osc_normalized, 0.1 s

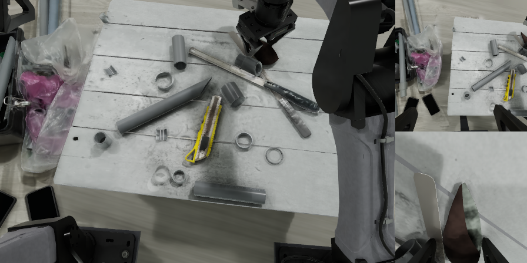R 457 -94 15, -6 2 -100, 57 -82 -5, 58. L 273 269 306, 48 -2 -88, 0 -100 2, 92. Camera 54 1 554, 33 5 -94, 8 -100 -3

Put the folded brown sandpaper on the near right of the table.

[0.000, 0.000, 0.000, 0.000, 0.000, 0.000, -0.12, 0.000, 0.000, 0.000, 0.000, 0.000, 0.000, -1.00]
